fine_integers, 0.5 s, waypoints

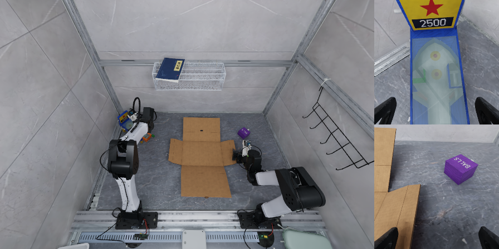R 367 -282 58, 90 -3 -44, -1 -100 5, 94. L 495 379 125, 46 60 -65, 79 -61 0, 94. Camera -114 64 889, 64 -1 -77, 0 -100 1
36662,-28202,5831,26311,278,16344,9420,49451,37883,12516,-22972,-11313,-10516,9420

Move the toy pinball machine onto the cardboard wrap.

36665,-28202,5838,26309,277,16348,9420,49977,38196,12244,-22340,-11909,-10018,9420
